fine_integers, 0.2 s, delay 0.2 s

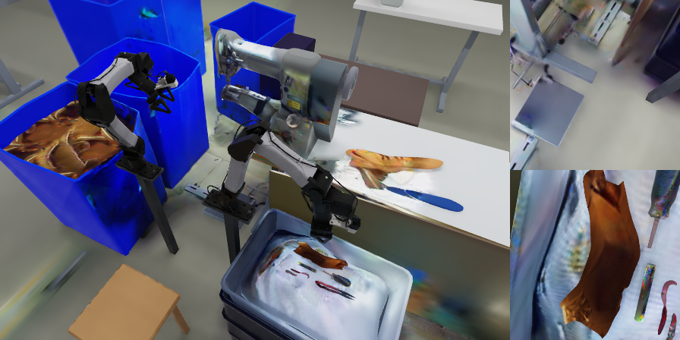R -1 -609 87, 5 -22 -97, -98 -18 -1, 67. L 215 170 212, 24 -60 -76, -89 -45 8, 91. Camera -596 -645 1021, 59 30 -75, 45 -89 0
-92,-60947,8678,22935,-19205,2657,6677,21487,16964,21234,22426,-13287,7679,9080

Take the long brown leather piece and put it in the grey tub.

done
